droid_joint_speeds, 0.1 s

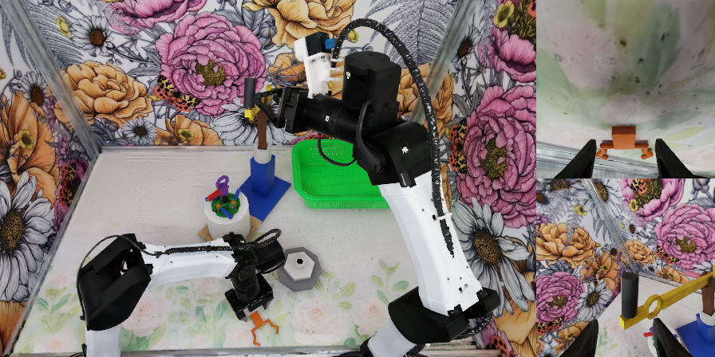R joints 27 91 130 -50 -23 22, 327 -63 536, 63 76 -17, 64 -63 -43, 50. L joints -60 111 75 -52 15 -92, 136 -23 26, -21 -15 -97, 52 -85 1, 54. Camera -145 -50 876, 65 -1 -76, -2 -100 0

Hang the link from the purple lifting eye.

[0.00, 0.00, 0.00, 0.00, 0.00, 0.00, 0.46, 0.00, 0.02, -0.02, 0.00, 0.00, 0.00, 0.41]
